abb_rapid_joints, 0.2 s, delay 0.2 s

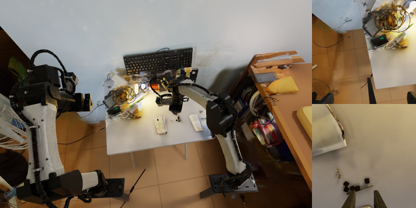R joints 32 133 114 -72 0 -43, 381 -73 44, -1 -1 -100, 96 -26 -1, 25. L joints 13 77 98 -84 7 11, 275 355 301, 47 -1 -88, 1 -100 2, 94. Camera -106 37 848, 56 0 -83, -3 -100 -2
T_ROB_R: MoveAbsJ [31.9,132.9,114.1,-71.9,0.1,-42.7], vmax, fine, tool0;
T_ROB_R: g_MoveTo 25.0;
T_ROB_L: MoveAbsJ [13.4,77.1,97.7,-83.8,7.0,11.2], vmax, fine, tool0;
T_ROB_L: g_MoveTo 94.0;

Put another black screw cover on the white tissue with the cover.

T_ROB_R: MoveAbsJ [31.4,133.8,112.3,-69.4,0.3,-43.7], vmax, fine, tool0;
T_ROB_R: g_MoveTo 25.2;
